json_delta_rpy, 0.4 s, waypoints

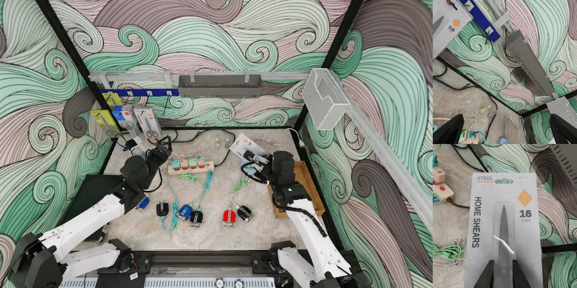R 337 -235 250, 85 25 -45, 51 -59 63, 19. L 369 155 309, 98 -20 -5, -8 -61 79, 95. Camera -108 -69 883, 64 1 -77, 0 -100 -1

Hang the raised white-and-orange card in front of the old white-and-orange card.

{"right": {"position": {"x": 24.8, "y": 44.7, "z": 39.7}, "rotation": {"roll": -5.1, "pitch": -14.2, "yaw": 8.4}, "grip": 0.14}, "left": {"position": {"x": -4.5, "y": -51.3, "z": -2.3}, "rotation": {"roll": -12.7, "pitch": 1.6, "yaw": 0.8}, "grip": 1.00}}
